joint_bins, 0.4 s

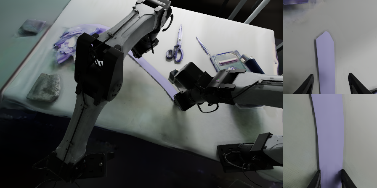R joints 45 95 49 -31 3 17, 223 -96 14, 19 12 -97, 47 -88 -2, 36. L joints -34 146 136 -73 -15 -72, 454 57 49, 23 16 -96, 62 -79 2, 63. Camera 46 99 564, 36 -6 -93, -6 -100 4

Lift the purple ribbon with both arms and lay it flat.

128 128 128 130 128 127 0 128 128 126 129 128 128 165
